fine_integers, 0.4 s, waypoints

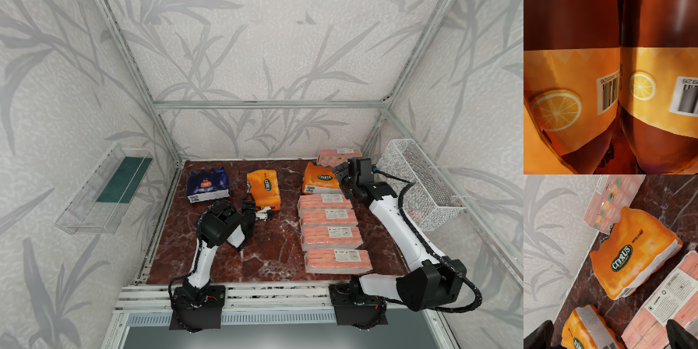R 382 -274 267, 75 -7 -65, -60 -48 -64, 92. L 405 115 58, 98 -5 -19, -19 1 -98, 88. Camera -116 57 901, 64 0 -77, -1 -100 -1
38234,-27449,26738,-21888,13373,-10595,9159,40493,11549,5758,-13244,13893,-11442,8792

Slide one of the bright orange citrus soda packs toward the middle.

38270,-27411,26756,-21950,13269,-10722,9275,34257,13875,4890,-14146,12620,-9183,4862
